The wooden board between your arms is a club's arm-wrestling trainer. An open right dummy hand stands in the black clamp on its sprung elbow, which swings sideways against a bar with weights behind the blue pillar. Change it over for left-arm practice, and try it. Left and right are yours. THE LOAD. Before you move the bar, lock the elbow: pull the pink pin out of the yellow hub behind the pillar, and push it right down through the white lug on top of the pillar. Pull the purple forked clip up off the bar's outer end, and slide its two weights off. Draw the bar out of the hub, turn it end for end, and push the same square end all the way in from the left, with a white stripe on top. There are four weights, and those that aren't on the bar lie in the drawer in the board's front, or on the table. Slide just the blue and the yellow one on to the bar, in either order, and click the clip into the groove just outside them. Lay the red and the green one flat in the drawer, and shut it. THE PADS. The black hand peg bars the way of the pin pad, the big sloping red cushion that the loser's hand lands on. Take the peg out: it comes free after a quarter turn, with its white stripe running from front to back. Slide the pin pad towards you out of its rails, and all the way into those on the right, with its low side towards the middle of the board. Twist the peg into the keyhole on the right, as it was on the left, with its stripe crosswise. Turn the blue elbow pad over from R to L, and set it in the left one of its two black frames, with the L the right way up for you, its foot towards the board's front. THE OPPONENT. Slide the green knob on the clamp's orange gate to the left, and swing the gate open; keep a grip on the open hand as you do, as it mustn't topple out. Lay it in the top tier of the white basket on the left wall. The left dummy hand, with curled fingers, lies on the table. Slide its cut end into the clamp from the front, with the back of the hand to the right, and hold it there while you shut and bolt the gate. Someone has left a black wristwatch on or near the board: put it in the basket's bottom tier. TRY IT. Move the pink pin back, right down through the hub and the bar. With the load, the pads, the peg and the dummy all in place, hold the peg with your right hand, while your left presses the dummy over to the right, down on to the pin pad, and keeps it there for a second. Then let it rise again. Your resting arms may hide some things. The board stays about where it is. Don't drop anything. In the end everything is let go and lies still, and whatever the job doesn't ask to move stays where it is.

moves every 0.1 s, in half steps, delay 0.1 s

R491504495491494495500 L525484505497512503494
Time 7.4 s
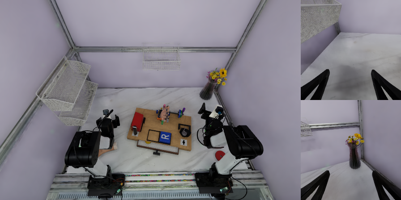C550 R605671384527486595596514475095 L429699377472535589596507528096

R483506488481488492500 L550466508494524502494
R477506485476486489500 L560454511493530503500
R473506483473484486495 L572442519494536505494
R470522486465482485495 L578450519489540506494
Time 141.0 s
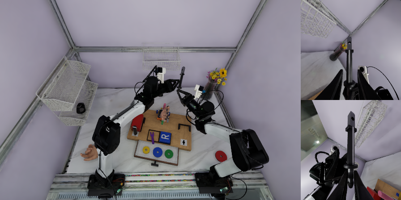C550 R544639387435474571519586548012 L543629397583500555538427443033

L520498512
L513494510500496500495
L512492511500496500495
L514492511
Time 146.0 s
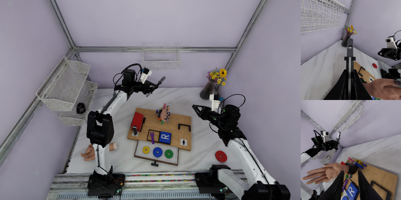C550 R568650366437521575568562540029 L513646402593525527535463414016

R535554467483498454500 L453592477502534532490
R547556462483500447500 L450600476505538535490
R550556460483500444500 L446602472505538537490
R549562455483500441500 L450606461502540537490
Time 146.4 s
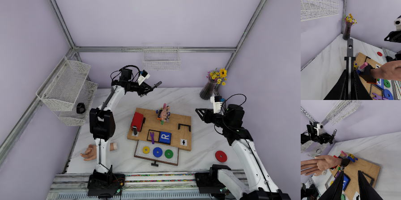C550 R572653362442534574578550537029 L507654404592535519529475408016

R547564454481500441500 L455608454502542537490
R550562454479502440500 L459610453502540540490
R554558456481502438500 L461612455500538541490
R557556456482502440500 L463614455500538541490
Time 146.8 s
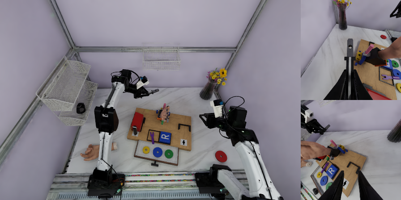C550 R580659356457554572590525535029 L500669404585552507513492401016

R557556453482502440500 L466612458500538541490
R543542465485502456500 L476614458500536541490
R528530477487502472500 L487608459499534540490
R514520489489500486500 L491584461495526532490
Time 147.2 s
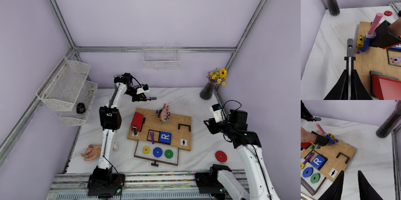C550 R587664350474566570595503533029 L496684404574567501498504400016

R508514494492500493500 L504574461493522526490
R505510496493498498500 L507564464491518520490
R500508497493498498500 L508560465490514519490
R499506498 L503554469486510514490
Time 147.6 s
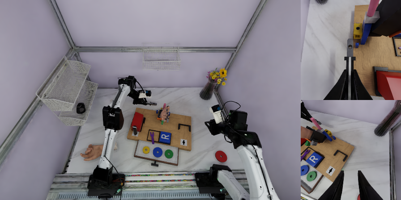C550 R588665349477569569595500532029 L497692402566575497487508401016

L508550468483506511490
R500504500 L508544468482504507490
R500506500 L511540466481502505490
L512532464481500505490
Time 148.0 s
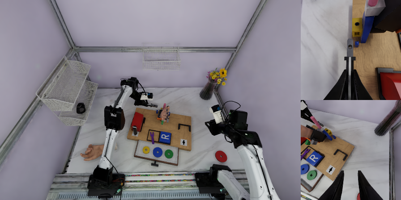C550 R588665349477570568594500533029 L499696402563578496483509402016

L515520467483500504490
L513510469484498503490
L513502469484498503490
L508502468483496504490
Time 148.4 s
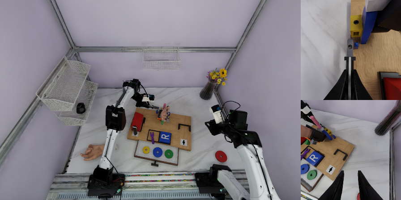C550 R588665349477570568594500533029 L501701401562578495481509402016

L503496469483496504490
L498496468483496504490
L495496468483496504490
L495496468483496504490
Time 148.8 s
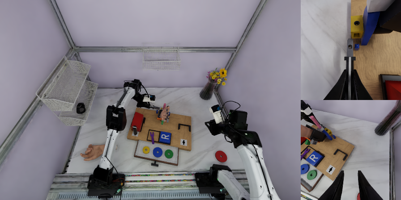C550 R588665349477570568594500533029 L503701401562578495481509402016

L496496467483498504490
L497494471484498503490
L498492476488498502490
L498490481491500502490
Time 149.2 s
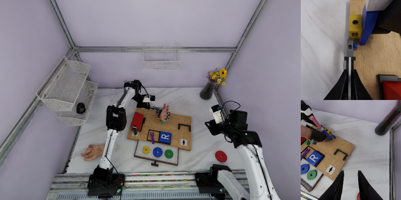C550 R588665349477570568594500533029 L502702400562578493482505402016

L499492483493500501490
L500494487
L501496492
L500496500
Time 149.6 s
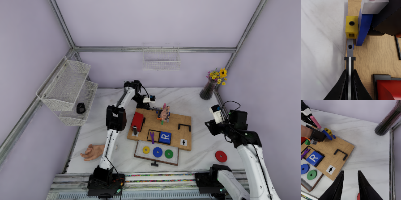C550 R588665349477570568594500533029 L502701397561579490483500402016

L499496506
L501496507
L501496507
L501498507
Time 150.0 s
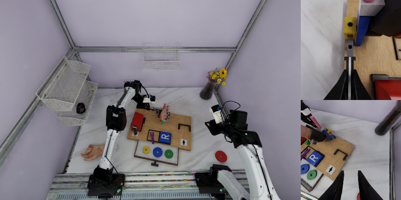C550 R588665349477570568594500533029 L502701397561579489482500402016

L501500507
L501500507
L501500504
hold
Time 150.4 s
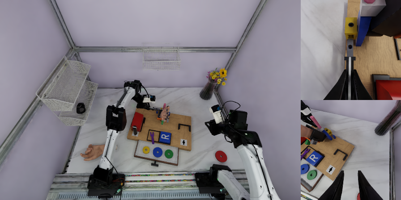C550 R588665349477570568594500533029 L502701397561579490482501402016

hold
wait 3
L504498499500502500490
L507498499
L507496499500504500490
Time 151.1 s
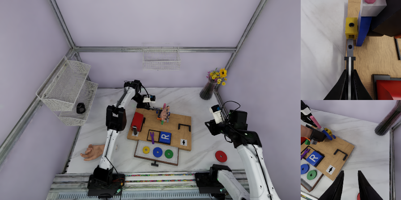C550 R588666349477570568594500533029 L502701398561579490482502402016

L510502497
L512512493496504501490
L513526487491502502490
L514530486490502503490
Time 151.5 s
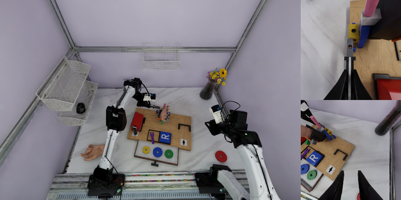C550 R588666349477570568594500533030 L503696399562578493482506402016

L514532489490502503490
L515532490491500502490
L515530490491500502490
L518532491491500502490
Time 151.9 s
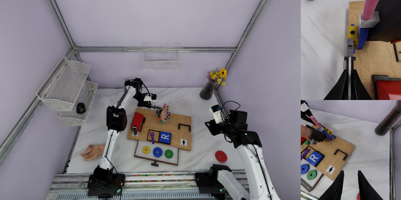C550 R588666349477570568594500533030 L504696398562578493481505402016

L518528491491502502490
L517528489491502502490
L518528491491502502490
L518530491491502502490
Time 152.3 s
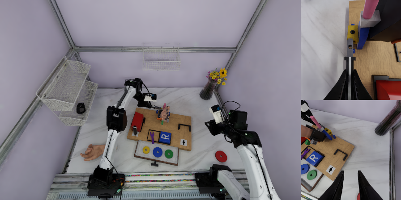C550 R588666349477570568594500533030 L504696398561579493482505402016

L518530491491502502490
L518532491490502500490
L518532491492502499490
L517530489492502499490
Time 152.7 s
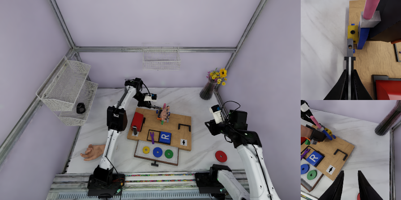C550 R588666349477570568594500533030 L504697398561579492482504402016

L515524490494502499490
L515518490494502499490
L515516490496504498490
L515510490
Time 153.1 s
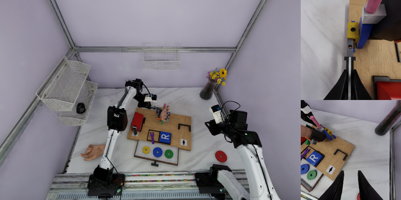C550 R588666349477570568594500533030 L504699398560579491483502402016

L515506490
L515502490
L515502490
L514502491
L515500490
L515500490
L515500490
L515500490
L514500491
L515500490
L508500491
L500498490
L492498491
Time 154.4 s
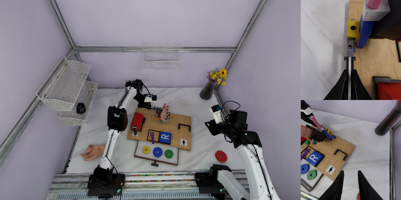C550 R588666349477570568594500533030 L504700398560580491483502402016

L487492493497502497490
L479486496
L473484496
L465478498
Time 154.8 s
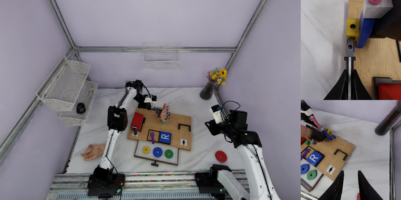C550 R588666349477570568594500533030 L504701398560579490483501401016

L456472500
L447466502
L438462512
L441466509
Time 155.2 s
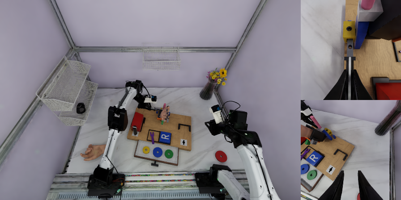C550 R588666349477570568594500533030 L505701396561578487480500402016

L444470510
L449474510504494502490
L453476512505494503490
L453478515505494503490
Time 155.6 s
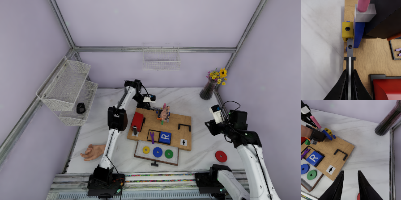C550 R588666349477570568594500533030 L503699396561578485479499402016

L454474517507494502490
L459474516507494502490
L469480510507496502490
L487482503505500503490
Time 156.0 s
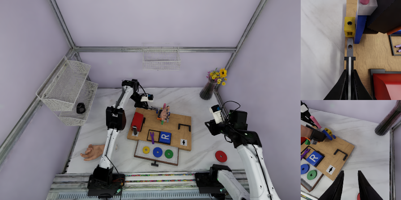C550 R588666349477570568594500533030 L498699398562578487482499402016

L499482498505502503490
L500482500507502502490
L502488499
L502492499
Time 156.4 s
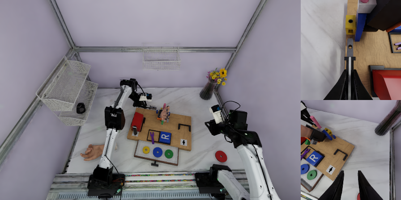C550 R588666349477570568594500533030 L496698398562578489482500402016

hold
L503506503
L503508503
L501508502
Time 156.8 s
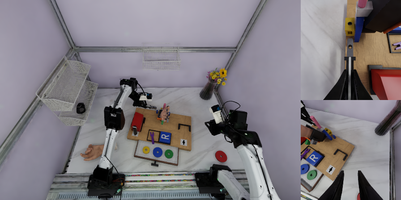C550 R588666349477570568594500533030 L496696398561579490481501402016

L501506502
L500506500
L500504500
L500504500
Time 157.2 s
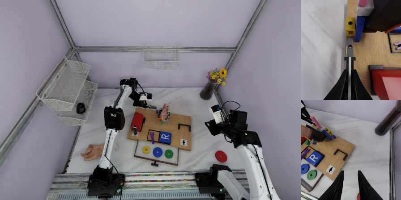C550 R588666349477570568594500533030 L497696398561579490481502402016

L500504500
L500504500
L504510499
L510518497
L515522496
L517520496
L514502501
L512492506
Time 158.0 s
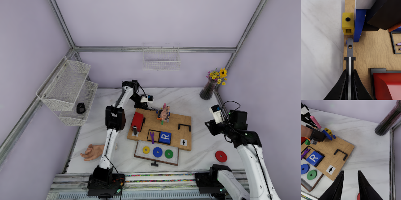C550 R588666349477570568594500533030 L499701397560579487480500402016

L511488504
L511488501
L514488499
L514488499
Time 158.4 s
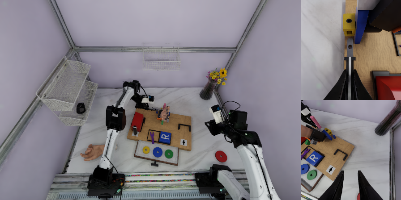C550 R588666349477570568594500533030 L500702397561578488480501402016

L514488499
L509488498
L503488500
L500488500
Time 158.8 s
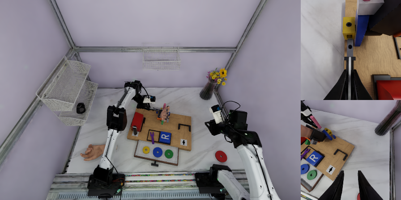C550 R588666349477570568594500533030 L503702397561578488479501402016

L498488501
L498488501
L498488501
L498488501
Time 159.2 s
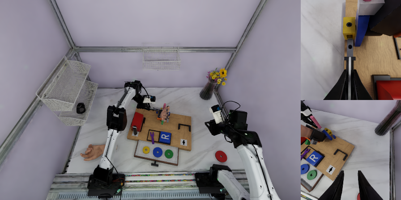C550 R588666349477570568594500533030 L503702397561578488480501402016

L498488501
L500492500
hold
hold
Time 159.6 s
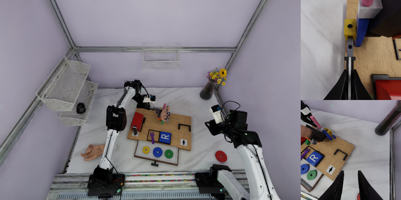C550 R588666349477570568594500533030 L503700397561579490481502402016

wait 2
L503502500
L503504500
L504504502
L507504502
L508504501
L511504501
L511504501
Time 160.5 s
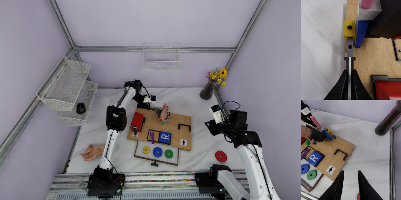C550 R588666349477570568594500533030 L503700397561579490481502402016

L513506503
L513504503
L515504503
L517504502
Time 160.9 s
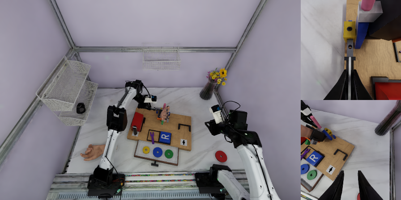C550 R588666349477570568594500533030 L504700396560579489481501402016

L520504502
L517502502
L513502503
L511502501
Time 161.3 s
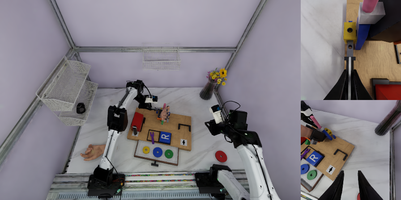C550 R588666349477570568594500533030 L506700396559580490482501402016

L511502501
L511502501
L511502501
L510502500
L510502500
L510502500
L507502499
L507502499
L507502499
L507502499
L507500499
hold
L496500501
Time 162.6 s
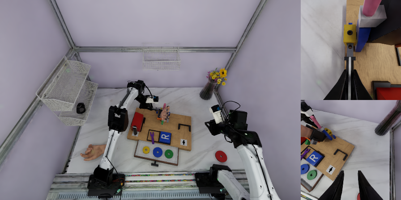C550 R588666349477570568594500533030 L507701396560579490481502402016

L494498502
L494498502
L496498501
hold
L509500498
L522500495
L520500496
L523502494
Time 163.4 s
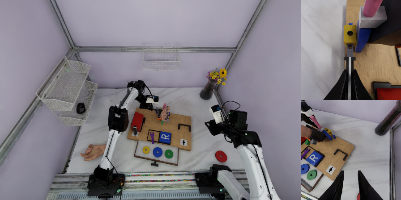C550 R588666349477570568594500533030 L508701396560579489481501402016

L529502492
L532502492
L526502494
L525502493
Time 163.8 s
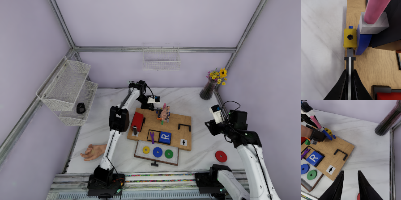C550 R588666349477570568594500533030 L510701396560579489481501402016

L523502494
L526504494
L529504494
L525502495
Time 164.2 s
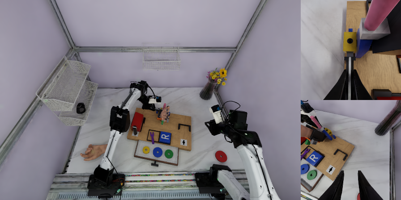C550 R588666349477570568594500533030 L513701395561579489482500402016

L517502496
L510502497
L509502498
L509502498
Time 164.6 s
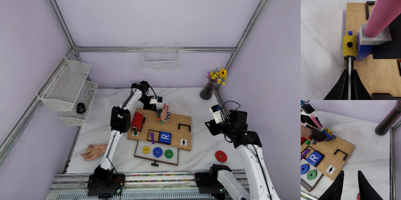C550 R588666349477570568594500533030 L514701395561578489482500402016

L509502498
L506502498
L506502498
L503502497
hold
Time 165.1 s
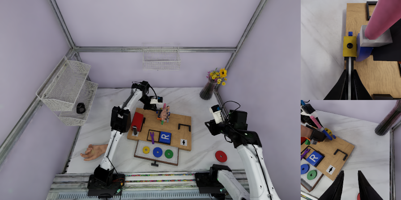C550 R588666349477570568594500533030 L515701395561578489482500402016

hold
hold
hold
L502500499500500503515
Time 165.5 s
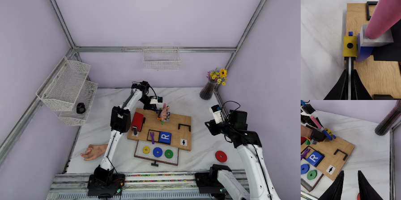C550 R588666349477570568594500533030 L515701395561578489482501402016

L502500499500500503515
L502500499500500503513
L488500504
L476502512
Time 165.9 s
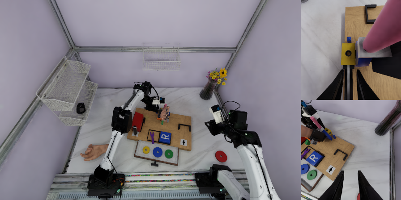C550 R588666349477570568594500533030 L519701393562578489480502402030

L478502508
L451478493497492503500
L424452479497488503500
L413428453500476500500
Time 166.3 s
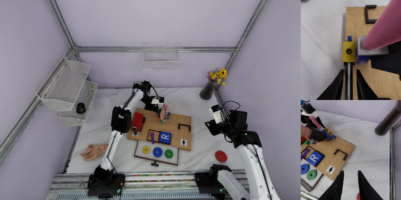C550 R588666349477570568594500533030 L516700393562578489482500402030

L417402436507464497500
L428406414503458497500
L444420434507456497500
L465454477512462496500
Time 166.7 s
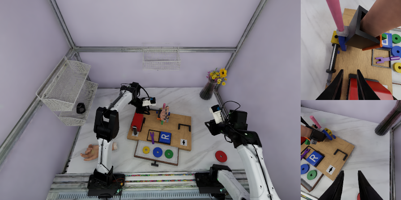C550 R588666349477570568594500533030 L502687380563577497498498400031

L467476478509458498500
L456480474507452499500
L461480480507460499500
L461464483513456497504
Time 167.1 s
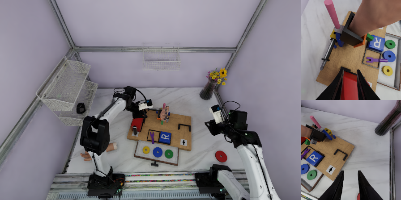C550 R588666349477570568594500533030 L497683371564576509516498401031

L459464482513452497500
L451476465509444498500
L449472466510440497500
L452474472512438496500
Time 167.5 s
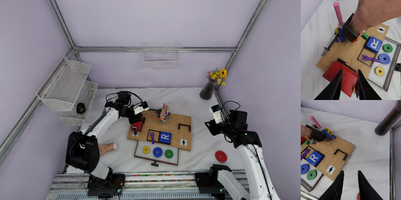C550 R588666349477570568594500533030 L491678363562575524536500407034

L454482475509436495500
L458490480507436497500
L461494480507436497500
L463500483509436495505
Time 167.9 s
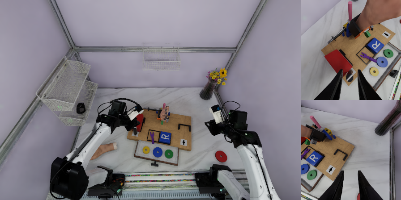C550 R588666349477570568594500533030 L484675354554573542560501420034

L462502485509434495505
L463506489509432495500
L465508492511430494500
L468514498512430496500
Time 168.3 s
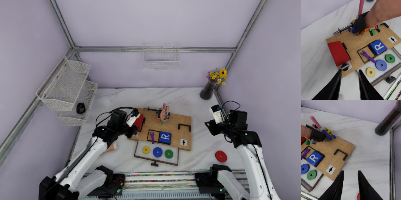C550 R588666349477570568594500533030 L481677347543572555578500438038

L467516504512434496500
L469512512512442496500
L471508518513448494500
L476506522515456496500
